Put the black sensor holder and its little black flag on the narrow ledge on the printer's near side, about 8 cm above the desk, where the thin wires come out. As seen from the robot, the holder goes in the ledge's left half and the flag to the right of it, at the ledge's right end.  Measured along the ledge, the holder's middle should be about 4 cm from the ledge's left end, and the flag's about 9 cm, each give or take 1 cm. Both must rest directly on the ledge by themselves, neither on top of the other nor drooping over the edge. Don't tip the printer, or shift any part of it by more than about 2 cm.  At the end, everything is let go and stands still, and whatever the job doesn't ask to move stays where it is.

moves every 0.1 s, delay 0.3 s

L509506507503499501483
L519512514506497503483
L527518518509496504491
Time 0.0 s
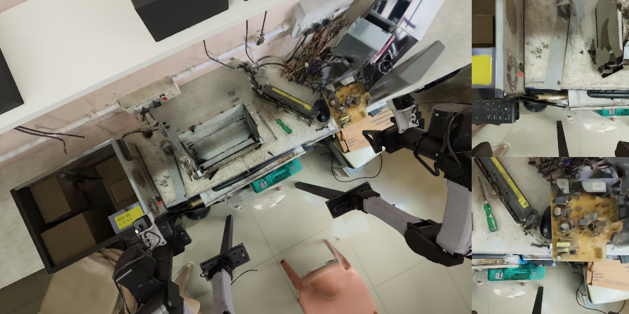C587 R610662282480586547591498542092 L448665205478588542590502544092

L528513520513493507500
L520509519515490507500
L518510520515488507500
L516513520516487507500
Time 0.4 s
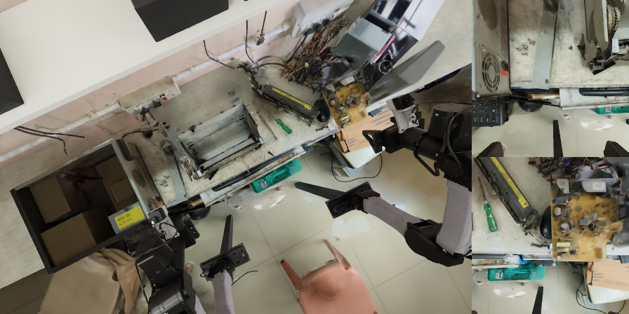C587 R610662282480586547591498542092 L458674209479587544591501541076

L516514520516488507500
L515514519517487507500
L514513519518486507500
L514513518518487507500
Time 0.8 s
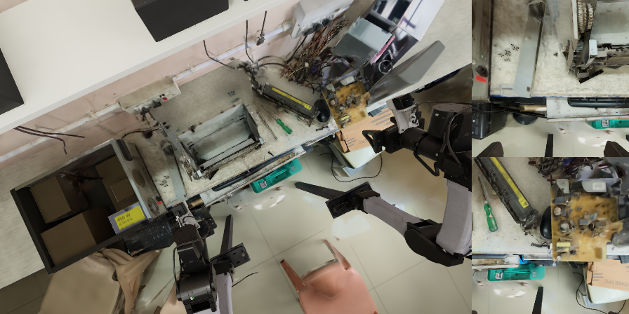C587 R610662282480586547591498542092 L468683213473582550590503544076

L512514518519486506500
L511515518520486506500
L511515518520486506500
L511515518521487506500
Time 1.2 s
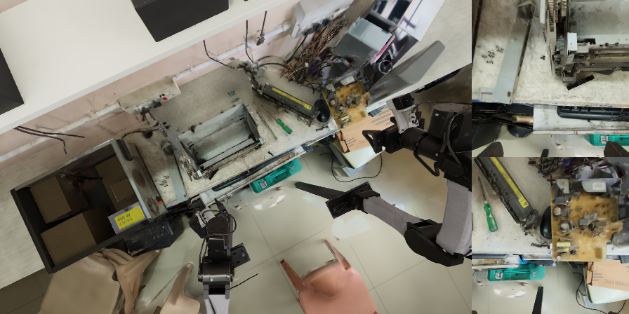C587 R610662282480586547591498542092 L477693217466576555588504548076

L509518520522486506500
L508521519521487506500
L506522520522486506500
L504520521524486506500
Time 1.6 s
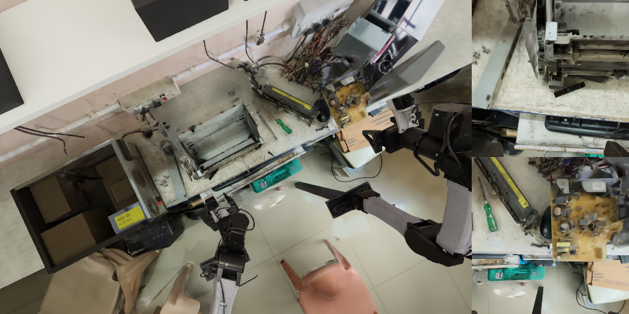C587 R610662282480586547591498542092 L484704221459567562585503553076

L502518521524487505500
L498516521524488505500
L496511521524489504500
L495507520523490503500
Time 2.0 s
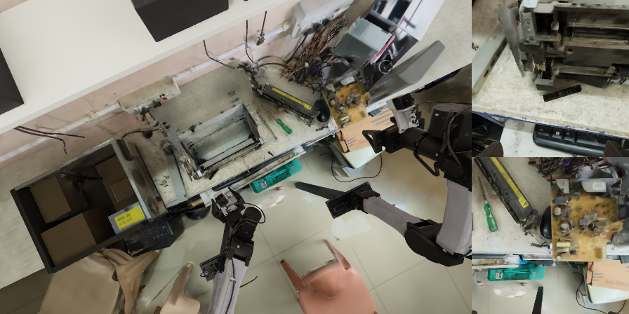C587 R610662282480586547591498542092 L487718224450556565581504559076

L496498515519492502500
L495494514516494501500
L494495511512496501500
L491501508507496501500
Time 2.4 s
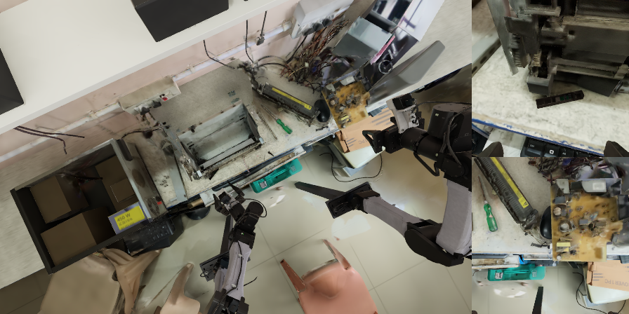C587 R610662282480586547591498542092 L486726229443545569577500564076

L491503505504497502500
L490502505503497502500
L491503504502498503500
L492505503501498503500
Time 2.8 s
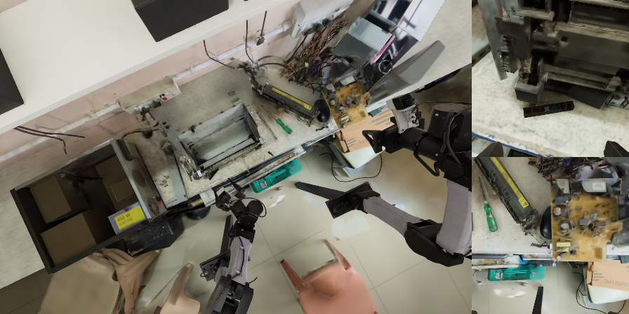C587 R610662282480586547591498542092 L486727232443540571576492565076

L492506503
L493505503
L494503501
L496501500
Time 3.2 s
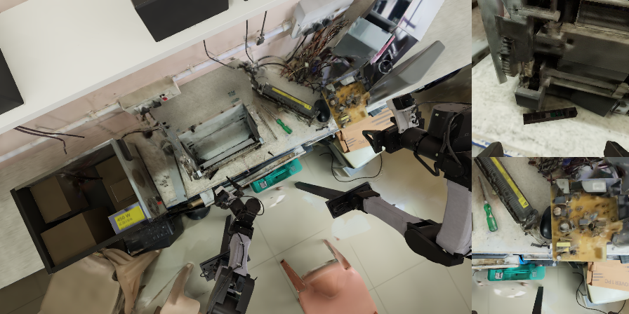C587 R610662282480586547591498542092 L484728233442539571575492566076

L497500500
L496501499
L496501499
L497502498
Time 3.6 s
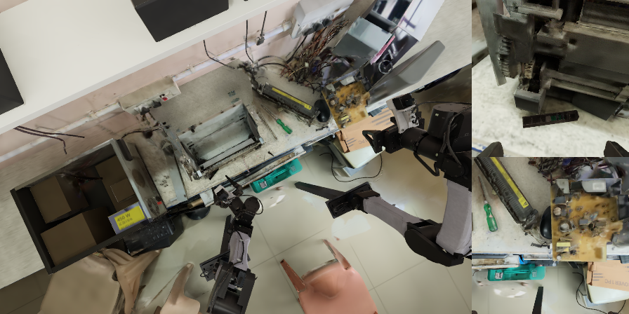C587 R610662282480586547591498542092 L484729234441538572575491566076

L498502498
L498501499
hold
hold
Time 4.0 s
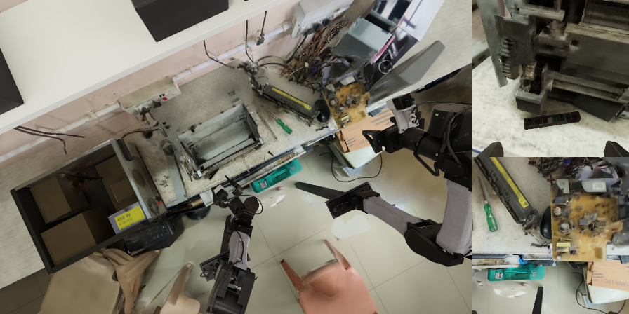C587 R610662282480586547591498542092 L483729234441538571575493566076

hold
hold
L496506506499497500500
L492511512497494501500
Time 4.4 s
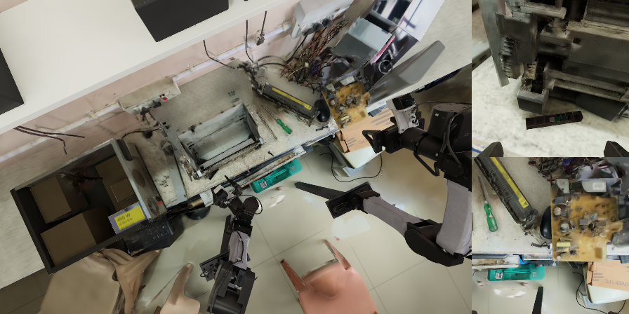C587 R610662282480586547591498542092 L483729234441538571575493566076

L493509513498494501500
L495505517500494500500
L494504514500494500500
L492506512499493500500
L494504508499494500500
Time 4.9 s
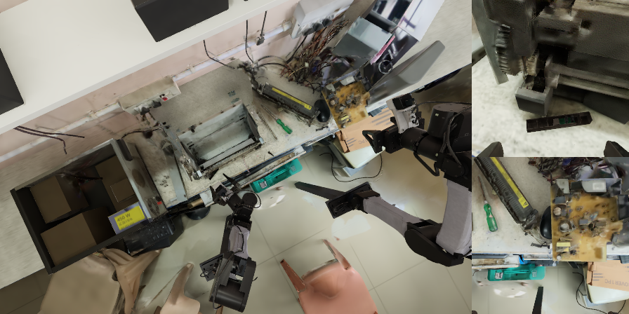C587 R610662282480586547591498542092 L481733236438540567573497569076

L495503506500495500500
L495504505500496500500
L494505506499495500500
L495503507500495500500
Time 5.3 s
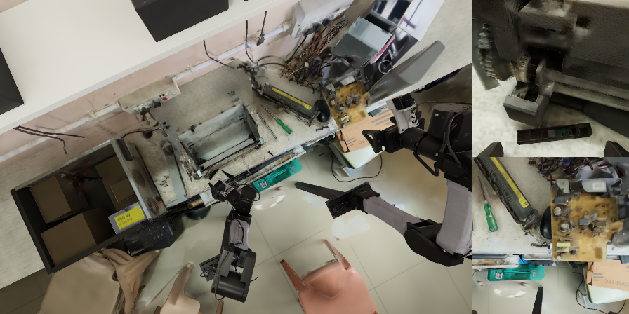C587 R610662282480586547591498542092 L480735239435541565570498571076

L497502508501496500500
L496504506500496500500
L496503503500496500500
L497499504501497500500
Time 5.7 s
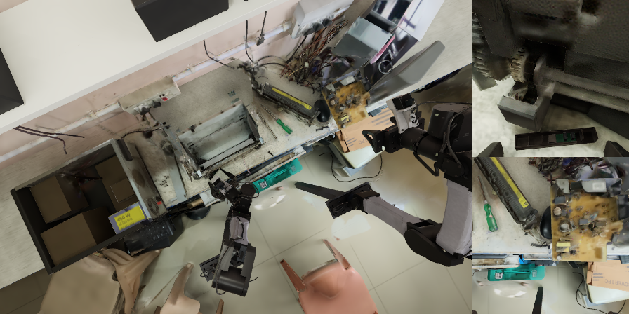C587 R610662282480586547591498542092 L478738241434541563569499573076

L499498503
L499498503
L499498503
L499498503
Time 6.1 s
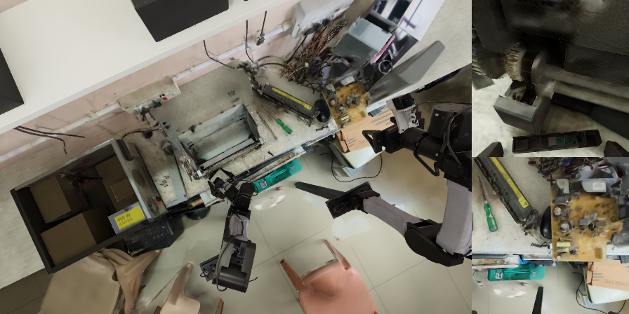C587 R610662282480586547591498542092 L478739241433542562568500573076

L499499502
hold
hold
hold
hold
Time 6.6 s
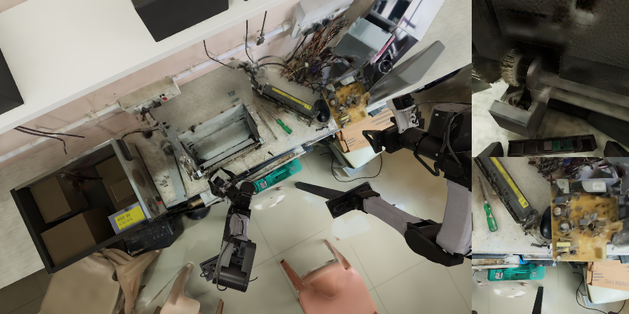C587 R610662282480586547591498542092 L478738242433541561567499574076

hold
hold
L500499500500500500495
L500499500500500500495
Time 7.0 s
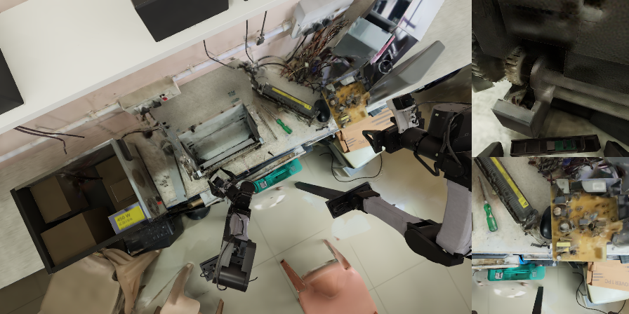C587 R610662282480586547591498542092 L477739241432541561566500575076

L500500500500500500492
L500499500500500500492
L500499501500500500492
L500499500500500500492
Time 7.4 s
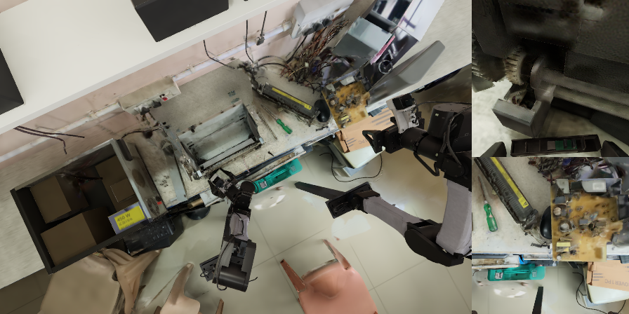C587 R610662282480586547591498542092 L477739241432541560566500575069

L500499500500500500492
L500499500501500500495
L500499500501500500495
L506490496501502500506
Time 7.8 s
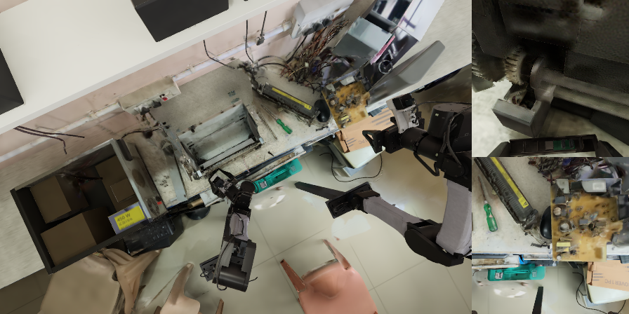C587 R610662282480586547591498542092 L477739241432541560566500575064

L511480491501503500500
L525464491501508500500
L537452492502513499500
L548451498502516500500
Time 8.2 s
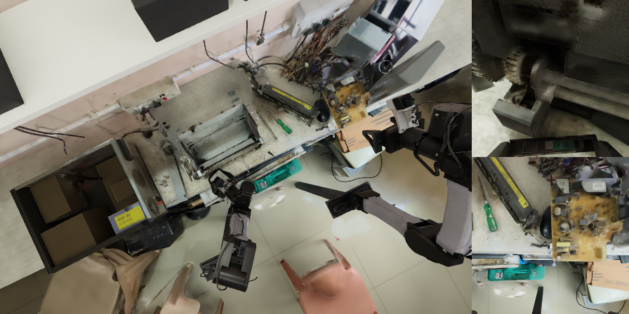C587 R610662282480586547591498542092 L477738241432542560566501575064

L551459502499517501500
L548471508496516502500
L542475513497515502500
L534479512498513502500
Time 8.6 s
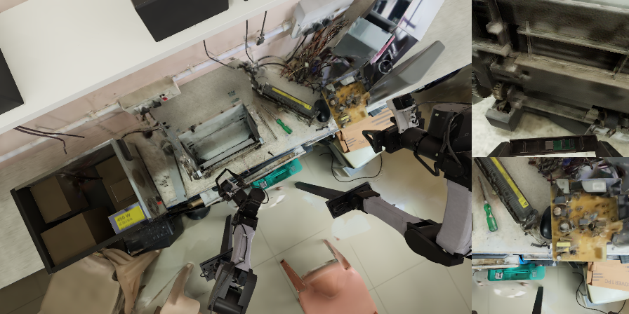C587 R610662282480586547591498542092 L491722242442539572576494565064

L525486508498511501500
L523488510498512500500
L523489512499513499500
L524489513500513499500
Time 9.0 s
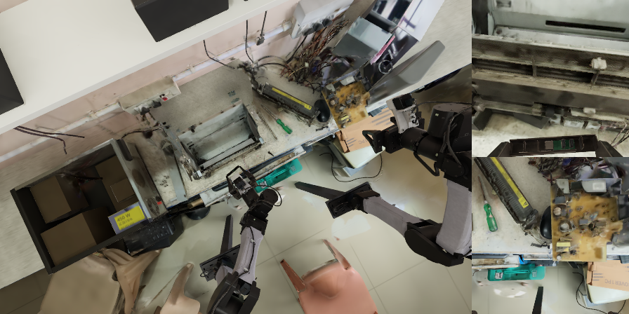C587 R610662282480586547591498542092 L500716246448538576582497558064

L523489513500513498500
L522488513502512498500
L520489512502510497500
L518490513503509497500
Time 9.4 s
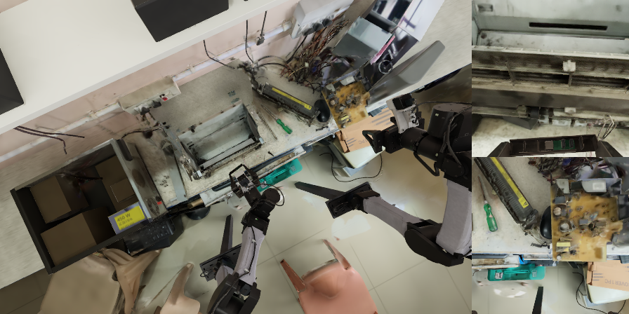C587 R610662282480586547591498542092 L503715248452540578585500553064

L516492514503508497500
L514494515503508497500
L514496515502507497500
L513497513502507498500
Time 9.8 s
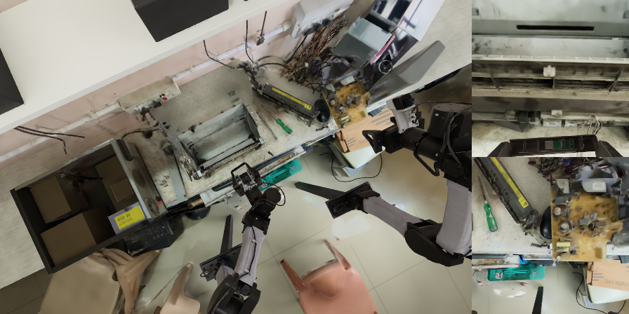C587 R610662282480586547591498542092 L505714250455540580587499549064

L511496511502506498500
L510496509502506498500
L510496508502505498500
L510496508502505497500
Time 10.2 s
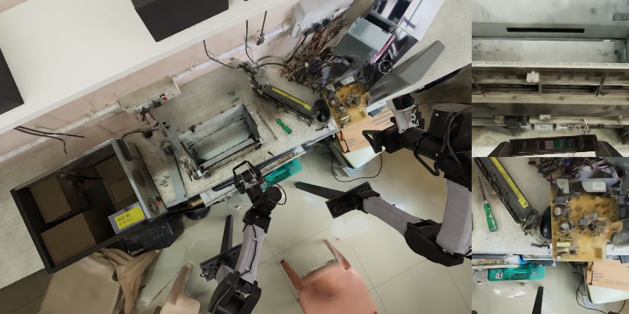C587 R610662282480586547591498542092 L506714251457540581588499547064

L510496507502505497500
L509496506502505498500
L506497504501503499500
L504499503
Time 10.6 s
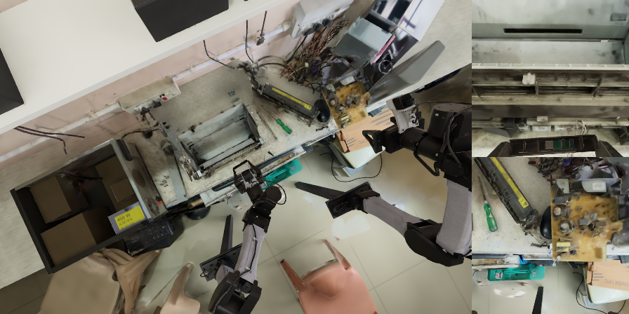C587 R610662282480586547591498542092 L507714252459540582589498546064

L502500501
hold
hold
hold
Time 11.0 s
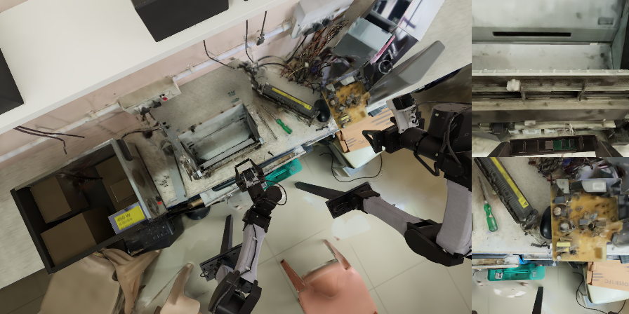C587 R610662282480586547591498542092 L509713254462539584590496543064

L497503503499501500500
L495505507
L493507509498502501500
L494507509
L497504508499501501500
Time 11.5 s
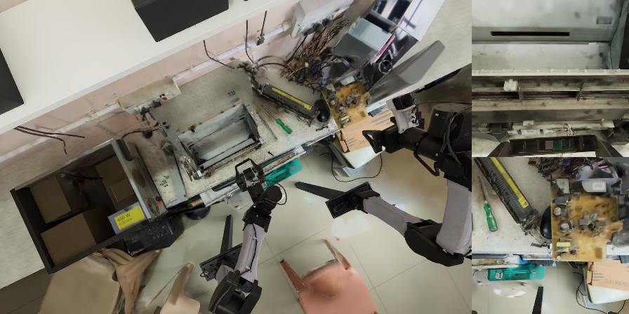C587 R610662282480586547591498542092 L508714254462540584590497543064

L498503508
L498502507
L497502506500499500500
L497503506
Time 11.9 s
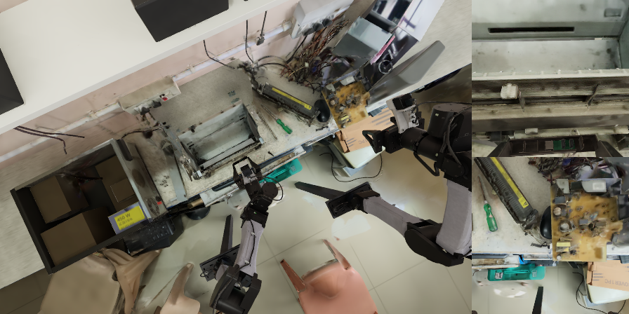C587 R610662282480586547591498542092 L507716256462541583591499542064

L498501504
L498501502
hold
hold
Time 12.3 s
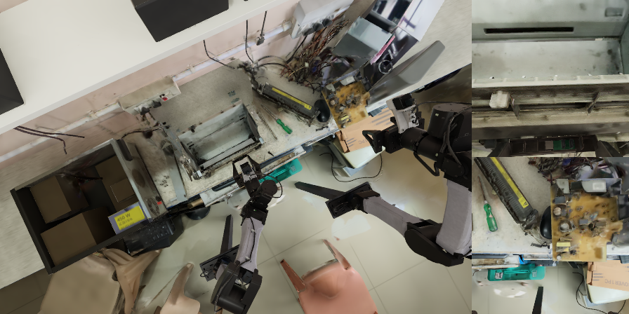C587 R610662282480586547591498542092 L506717258462541583591499543064

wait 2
L498501502
L498502503499499500500
L498502503
L499502503
L499503500
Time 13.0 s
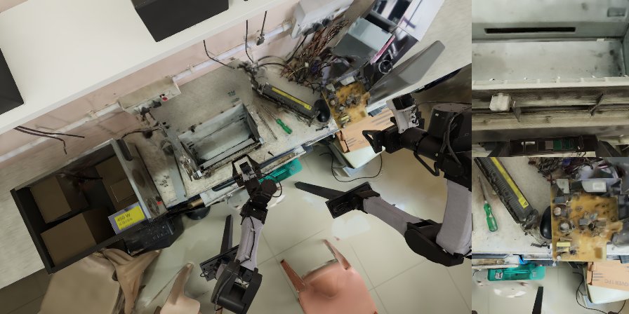C587 R610662282480586547591498542092 L506718258461541582590499543064

L498503500
L498502500
L498502500
L498502500
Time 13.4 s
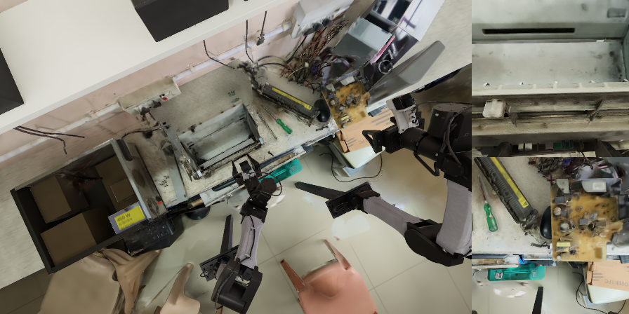C587 R610662282480586547591498542092 L506718259461541583590499543064

L498502499
L498501499
L498501499
L498501499
L498501499
L498501499
L498501499
L498501499
L498501499500499501517
